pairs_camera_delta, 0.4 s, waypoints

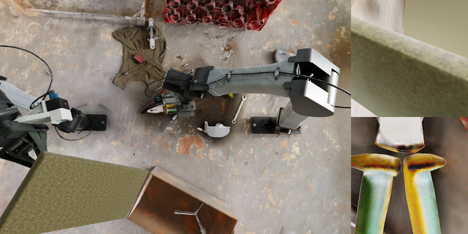R 15 -56 700, -25 18 95, -15 -98 15, 89. L -263 97 332, 68 73 -7, 2 -12 -99, 0. Camera 715, -2 -16 -99

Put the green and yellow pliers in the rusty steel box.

R: position x=+8 y=+8 z=+14 rotation rx=-0.7 ry=+2.7 rz=-1.0 grip=+1 | L: position x=+0 y=+0 z=+0 rotation rx=+0.0 ry=+0.0 rz=+0.2
